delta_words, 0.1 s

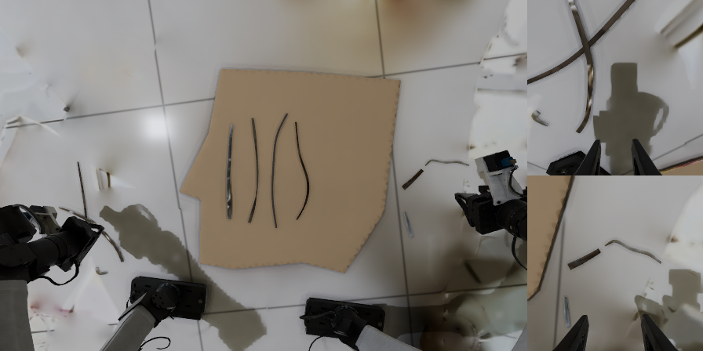R 410 624 -83, -9 97 23, 95 1 31, 49. L -432 658 -188, 3 100 -3, 61 0 79, 31. Camera 746, -5 100 -7, 100 5 0

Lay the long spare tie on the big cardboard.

R right 0 L left 15 up 8 tipaway 1 cw 1 tipleft 1 open 1
